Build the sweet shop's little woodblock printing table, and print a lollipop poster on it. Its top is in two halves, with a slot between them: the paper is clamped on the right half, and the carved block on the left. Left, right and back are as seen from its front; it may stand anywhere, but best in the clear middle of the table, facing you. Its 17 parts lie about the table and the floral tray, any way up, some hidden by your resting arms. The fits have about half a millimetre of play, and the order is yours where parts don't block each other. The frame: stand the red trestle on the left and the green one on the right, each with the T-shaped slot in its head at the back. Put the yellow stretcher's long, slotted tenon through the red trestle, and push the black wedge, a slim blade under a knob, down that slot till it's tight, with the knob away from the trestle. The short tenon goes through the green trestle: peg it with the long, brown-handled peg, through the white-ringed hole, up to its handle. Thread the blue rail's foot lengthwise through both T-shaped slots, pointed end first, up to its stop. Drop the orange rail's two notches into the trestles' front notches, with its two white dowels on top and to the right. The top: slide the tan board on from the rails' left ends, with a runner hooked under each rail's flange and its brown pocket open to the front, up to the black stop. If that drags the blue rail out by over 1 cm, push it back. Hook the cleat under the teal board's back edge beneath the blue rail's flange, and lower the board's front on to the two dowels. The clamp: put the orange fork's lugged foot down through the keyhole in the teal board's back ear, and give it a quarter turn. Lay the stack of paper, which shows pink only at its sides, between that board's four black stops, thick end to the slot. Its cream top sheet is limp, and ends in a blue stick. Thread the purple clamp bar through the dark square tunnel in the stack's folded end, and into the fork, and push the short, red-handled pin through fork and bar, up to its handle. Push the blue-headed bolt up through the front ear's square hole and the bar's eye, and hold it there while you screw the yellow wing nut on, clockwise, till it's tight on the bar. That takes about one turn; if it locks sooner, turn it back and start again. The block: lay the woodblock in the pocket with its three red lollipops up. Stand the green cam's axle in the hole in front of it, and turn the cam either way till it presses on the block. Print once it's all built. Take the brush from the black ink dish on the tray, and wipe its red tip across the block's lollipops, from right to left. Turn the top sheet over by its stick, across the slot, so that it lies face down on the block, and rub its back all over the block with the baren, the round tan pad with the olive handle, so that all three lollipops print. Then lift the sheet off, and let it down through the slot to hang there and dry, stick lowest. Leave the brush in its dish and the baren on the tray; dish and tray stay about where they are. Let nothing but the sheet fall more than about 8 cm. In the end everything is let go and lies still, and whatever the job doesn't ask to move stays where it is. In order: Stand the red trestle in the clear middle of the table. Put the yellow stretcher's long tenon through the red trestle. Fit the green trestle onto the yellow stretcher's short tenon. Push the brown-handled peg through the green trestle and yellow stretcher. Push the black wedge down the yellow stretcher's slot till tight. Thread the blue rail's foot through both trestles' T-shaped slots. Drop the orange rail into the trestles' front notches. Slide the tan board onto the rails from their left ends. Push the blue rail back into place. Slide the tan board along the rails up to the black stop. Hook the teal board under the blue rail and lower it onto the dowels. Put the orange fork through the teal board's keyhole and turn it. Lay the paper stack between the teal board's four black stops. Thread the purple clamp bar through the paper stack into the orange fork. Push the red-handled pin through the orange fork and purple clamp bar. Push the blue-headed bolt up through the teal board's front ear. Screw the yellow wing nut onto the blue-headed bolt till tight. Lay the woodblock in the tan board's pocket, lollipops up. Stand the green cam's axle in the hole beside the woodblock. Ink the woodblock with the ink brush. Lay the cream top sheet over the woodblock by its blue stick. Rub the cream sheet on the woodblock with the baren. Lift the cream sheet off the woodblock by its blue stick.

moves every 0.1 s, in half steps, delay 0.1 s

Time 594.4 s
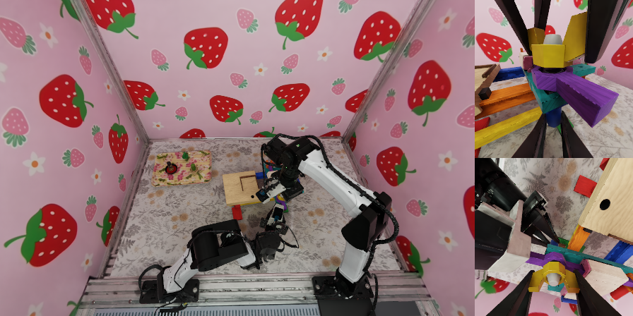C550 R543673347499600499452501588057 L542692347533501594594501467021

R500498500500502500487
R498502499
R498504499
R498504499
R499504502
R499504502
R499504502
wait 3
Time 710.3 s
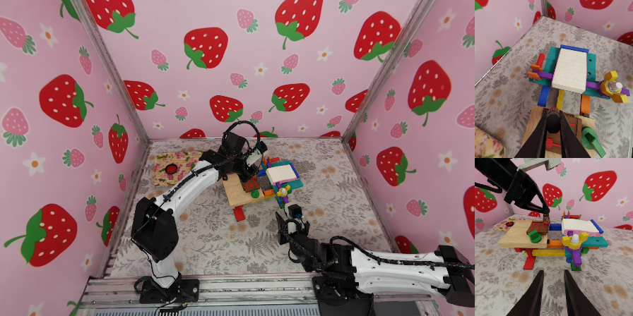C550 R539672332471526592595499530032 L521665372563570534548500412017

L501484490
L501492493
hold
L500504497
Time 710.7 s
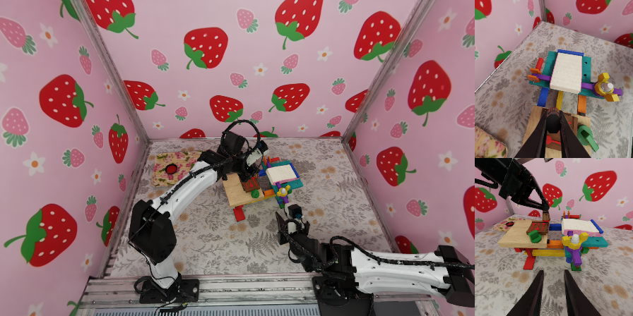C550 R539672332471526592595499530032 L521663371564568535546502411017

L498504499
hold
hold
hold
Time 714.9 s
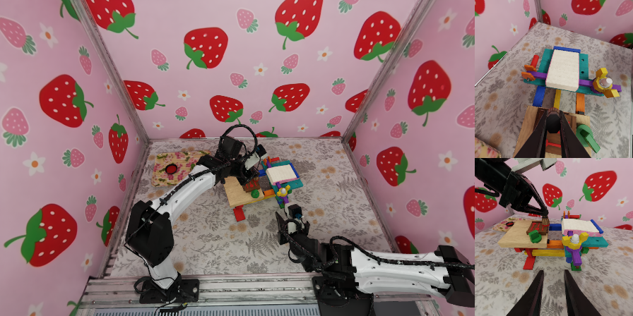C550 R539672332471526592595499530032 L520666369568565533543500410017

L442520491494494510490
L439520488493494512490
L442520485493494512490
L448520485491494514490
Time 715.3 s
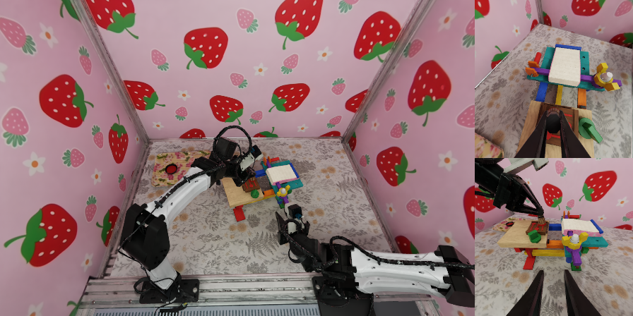C550 R539672332471526592595499530032 L516666369569564534543501410017

L448518485490494512490
L449520486490494512490
L446520483490492512490
L446520483490492512490
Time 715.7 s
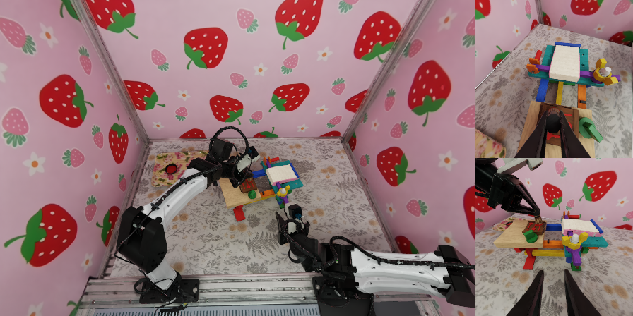C550 R539672332471526592595499530032 L514666368569564534543501410017

L450520484490492512490
L458518488488492511490
L464518490488492511490
L465518489488492511490
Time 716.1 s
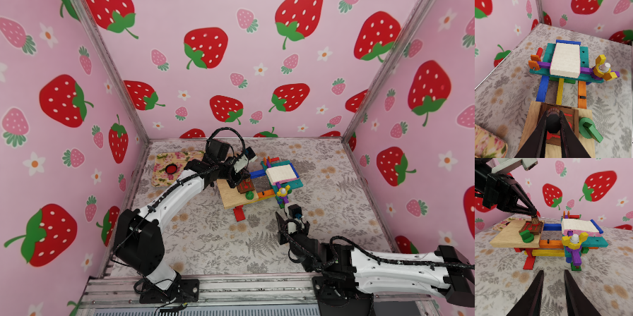C550 R539672332471526592595499530032 L512666368569564534543502410017

L467518490490492512490
L467518490490492512490
L469518490490492512490
L474518491490494512490
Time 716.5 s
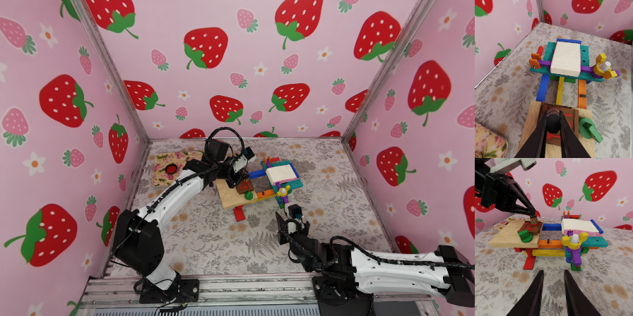C550 R539672332471526592595499530032 L510666367568565534544501410017

L481518492491496511490
L487518494492496509490
L490518494494498508490
L491516495493498505490
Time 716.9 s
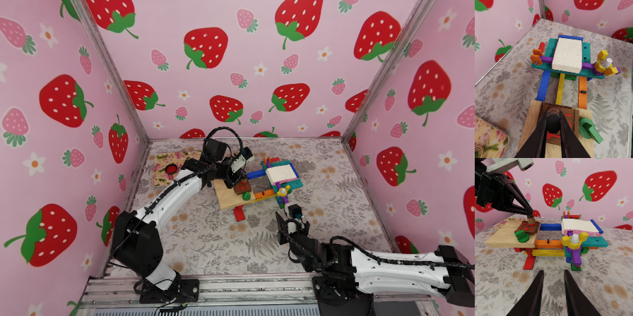C550 R539672332471526592595499530032 L509666367567567534545501411017

L491516495493498505490
L491516495493498505490
L493516496493498505490
L493516496493498505490
L493516496493498505490
L493516496493498505490
L494516495493498505490
L493516496493498505490
L500502497496498505490
L508488496497498503490
L498476496
L491462495501500498490
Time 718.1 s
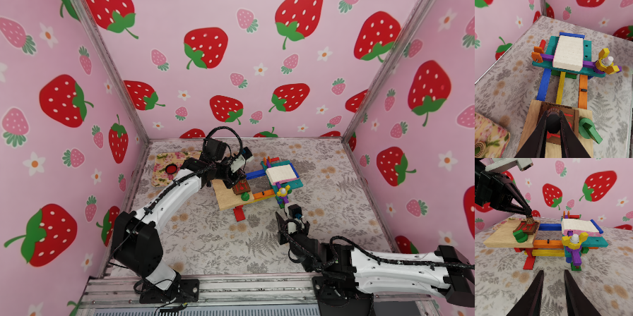C550 R539672332471526592595499530032 L507666367563570534547501412017

L469458487504502495490
L453452479506504492490
L466452479509506489490
L469452474512510486490
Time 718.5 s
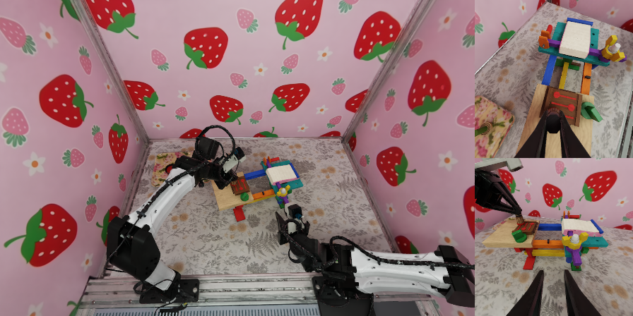C550 R539672332471526592595499530032 L495666364557575533552499414017

L472452474514514483490
L489440488521516478490
L489432488526518475490
L489436485528520474490
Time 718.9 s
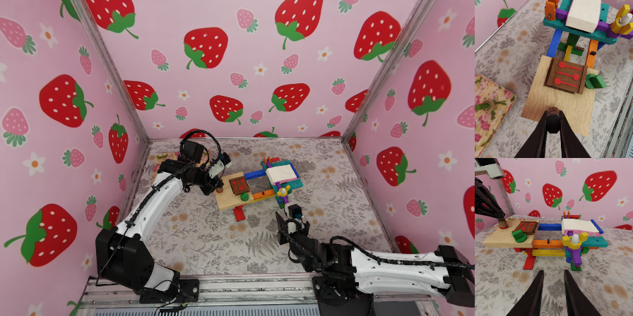C550 R539672332471526592595499530032 L484669358553579530554496416017

L499438492528520474490
L495448493529518475490
L494462492529520475490
L503460500529518475490
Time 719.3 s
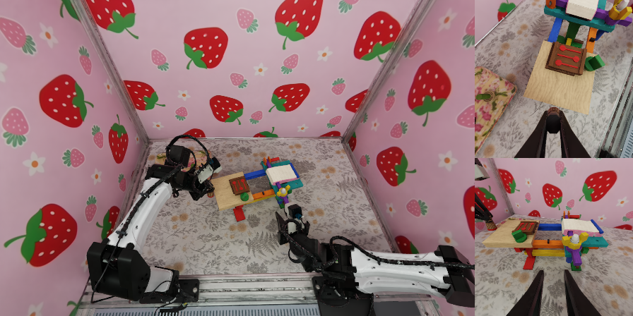C550 R539672332471526592595499530032 L475672353554579529554494416017

L514472509532518475490
L529482519536520476490
L533480523536518476490
L543466539539516475490
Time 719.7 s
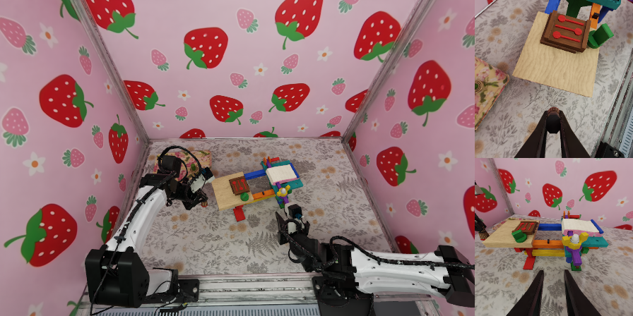C550 R539672332471526592595499530032 L470681348554581524553490416017

L554452551543516474490
L560442553543516474490
L564434554542516475490
L568428552540514474490
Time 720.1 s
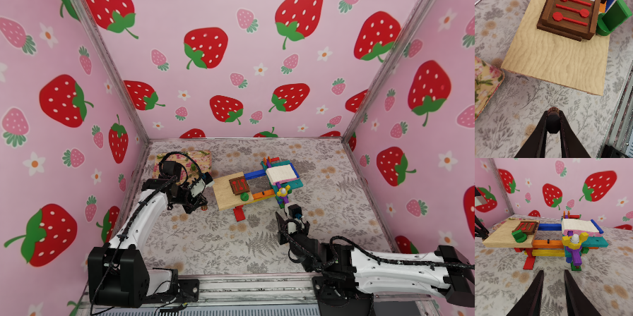C550 R539672332471526592595499530032 L471684349554580526552492415017

L570428551538514474490
L567430551536510476490
L567432551533510476490
L560434550533510476490
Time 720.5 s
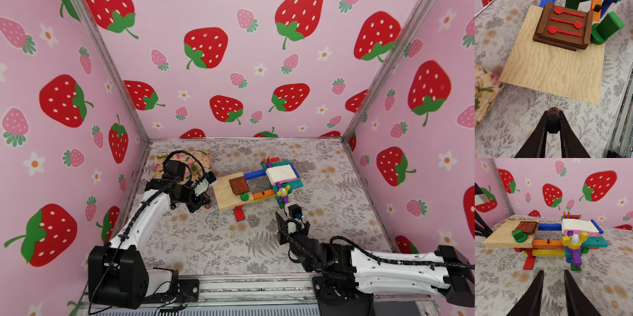C550 R539672332471526592595499530032 L474683350556579527550494414017

L558436549532510477490
L560436550532510477490
L561436549532510477490
L560434550532510477490
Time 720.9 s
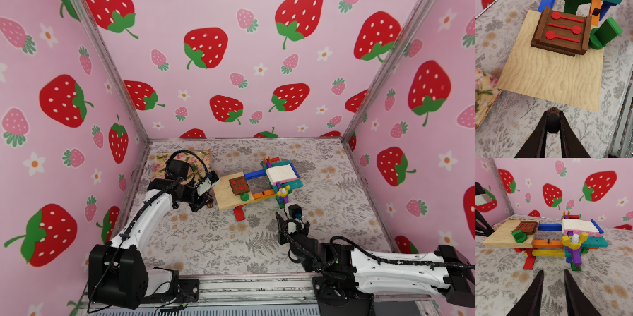C550 R539672332471526592595499530032 L476683350556579527550494414017

L561434552532508477490
L560434550531510476490
L557432550531510476490
L553430549533510476490
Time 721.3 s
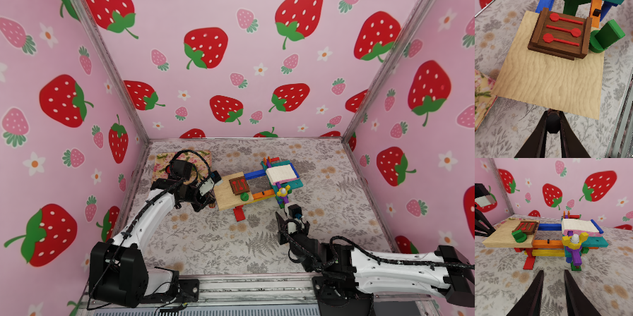C550 R539672332471526592595499530032 L478684350555579526550493414017

L551428548533510476490
L551426548533510476490
L552426547533510476490
L548430546533510476490
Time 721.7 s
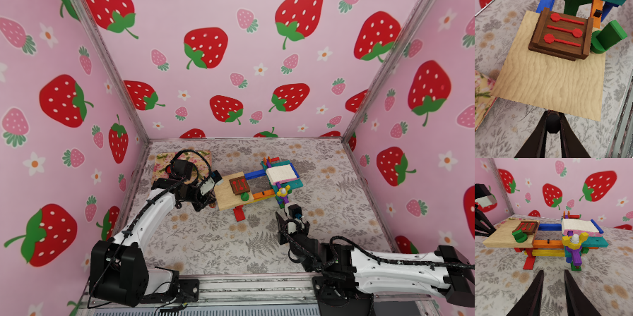C550 R539672332471526592595499530032 L479683351556578527550494414017

L541438542529508478490
L531450534525508482490
L521462525519506487490
L516472521516504490490
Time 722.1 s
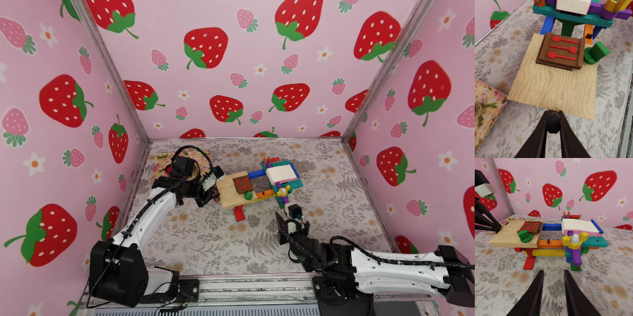C550 R539672332471526592595499530032 L483677354562572531548497412017

L510480516514502493490
L505486512511502496490
L502492507507500498490
L500496503
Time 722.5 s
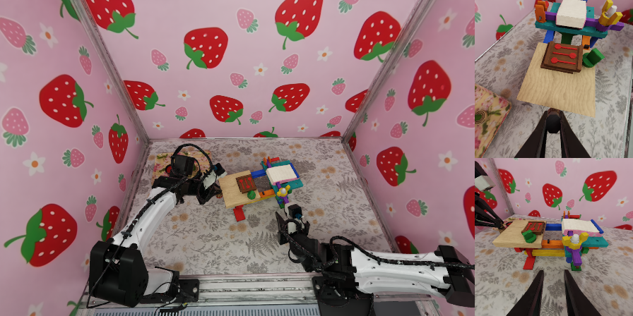C550 R539672332471526592595499530032 L484675356565568534547500411017

hold
hold
L497504497
L495506496
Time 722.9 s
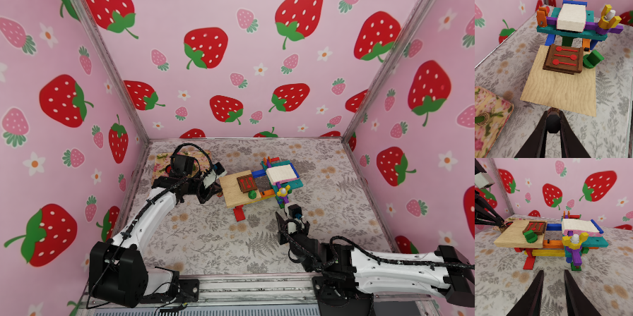C550 R539672332471526592595499530032 L484674357565567535546501411017

L495508496
L495508496
L495508496
L497508497
L503508497
L508508499
L510506501
L513506503
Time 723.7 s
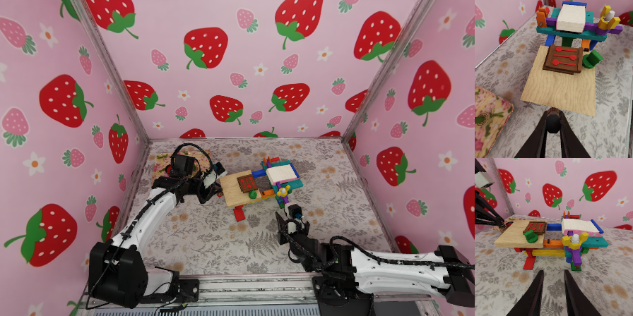C550 R539672332471526592595499530032 L485674357565567535546501411017

L513506506
L513506506
L509506508
L506506508
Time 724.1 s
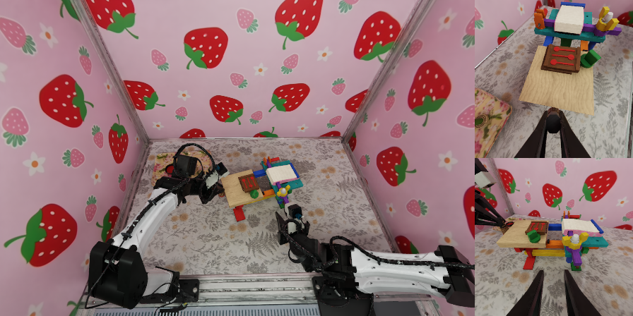C550 R539672332471526592595499530032 L487674357565568535546501411017

L504506508
L504506508
L504506508
L504506508
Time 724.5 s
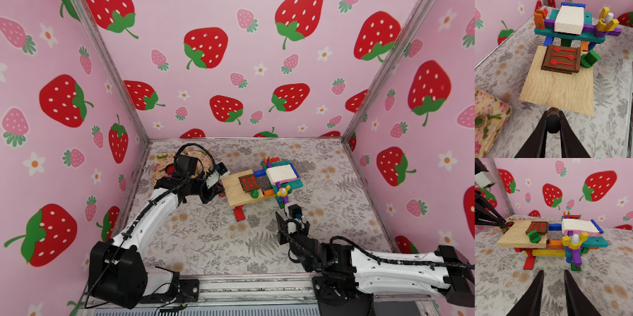C550 R539672332471526592595499530032 L487674357565568535546501411017

L502504507
L500500506
L499496504
L499494504
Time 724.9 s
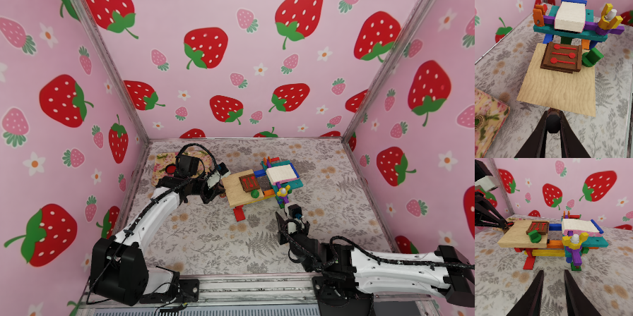C550 R539672332471526592595499530032 L487675357565568534547500411017

L499494504
L497496503
hold
hold
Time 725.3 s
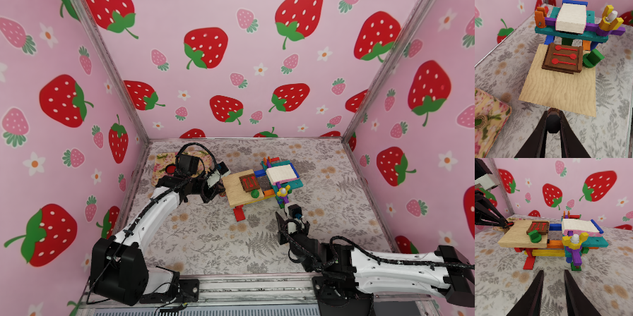C550 R539672332471526592595499530032 L487675358564568535547501412017

hold
L488488498
L477476496
L493446496499502504490
L508426496496502505490
L540430502494502508490
L559456505487502510490
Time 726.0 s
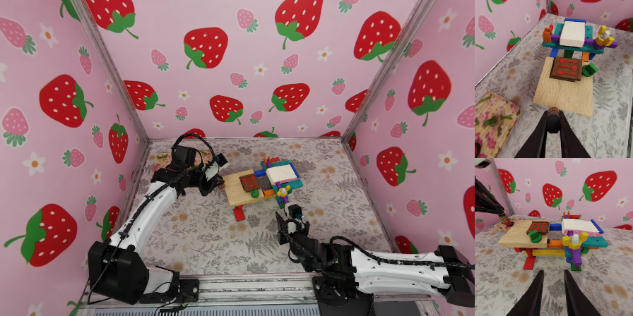C550 R539672332471526592595499530032 L489660361565565539546507412017

L569494508481498513490
L565510513481494513490
L545516509483492511490
L545516515487492510490
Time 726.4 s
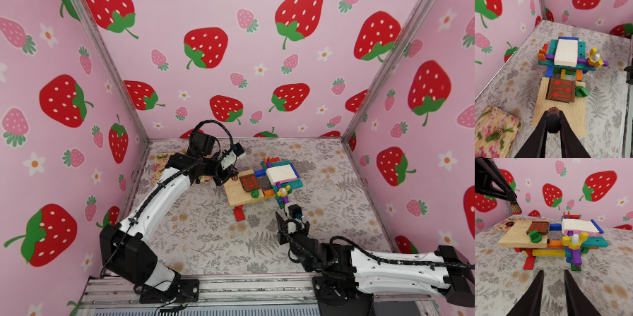C550 R539672332471526592595499530032 L503656364564569534543505410017

L551514520489492509490
L547516516491492508490
L551526517491494511490
L553530521491492511490
